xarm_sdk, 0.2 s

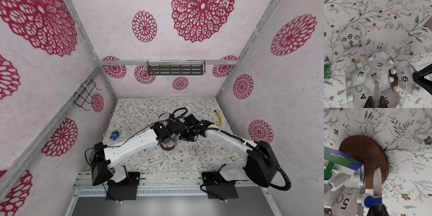R 232 -77 103, 6 45 -89, -11 -88 -45, 8. L 236 13 194, 51 -14 -85, -26 -97 0, 10. Camera -56 59 799, 64 0 -77, 0 -100 0
right.set_servo_cartesian([232.4, -76.9, 102.9, -153.1, -0.3, -7.5])
right.set_gripper_position(76)
left.set_servo_cartesian([235.9, 12.5, 193.9, 180.0, -32.2, -15.0])
left.set_gripper_position(88)

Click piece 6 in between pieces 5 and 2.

right.set_servo_cartesian([234.5, -66.2, 102.8, -152.7, -0.9, -7.4])
right.set_gripper_position(0)
left.set_servo_cartesian([228.8, 20.1, 179.2, 183.1, -28.9, -16.6])
left.set_gripper_position(0)
